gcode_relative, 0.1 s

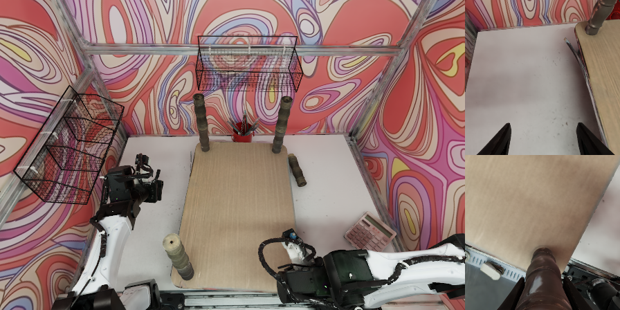R 49 -114 190, 34 14 -93, 37 -93 -1, 39. L 342 326 190, 77 -8 -63, -10 -99 0, 65. Camera -112 61 894, 63 -2 -78, -2 -100 1

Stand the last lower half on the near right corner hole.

T1 G91 G1 X-0.7 Y0.4 Z-0.6 A-0.1 B0.0 C-3.4 S36.8
T2 G91 G1 X0.0 Y0.0 Z0.0 A0.0 B0.0 C0.0 S65.9
